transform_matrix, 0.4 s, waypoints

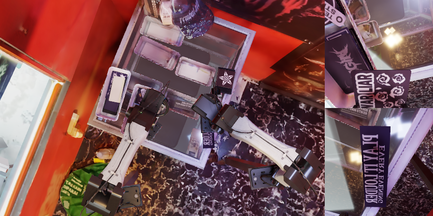R 223 -90 100, 0 0 -100, -10 -99 0, 59. L 244 151 99, -6 3 -100, -70 -71 3, 38. Camera 188 96 1333, 9 -1 -100, -14 -99 0
right matrix: 0.995 -0.101 -0.002 0.223 -0.101 -0.995 0.005 -0.090 -0.003 -0.005 -1.000 0.100; gripper: 0.059
left matrix: 0.708 -0.703 -0.062 0.244 -0.703 -0.710 0.025 0.151 -0.062 0.026 -0.998 0.099; gripper: 0.038

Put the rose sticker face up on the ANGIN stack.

right matrix: 0.994 -0.108 -0.012 0.219 -0.108 -0.994 -0.002 -0.087 -0.011 0.004 -1.000 0.093
left matrix: 0.902 -0.432 -0.025 0.281 -0.431 -0.902 0.007 0.180 -0.025 0.005 -1.000 0.094; gripper: 0.037
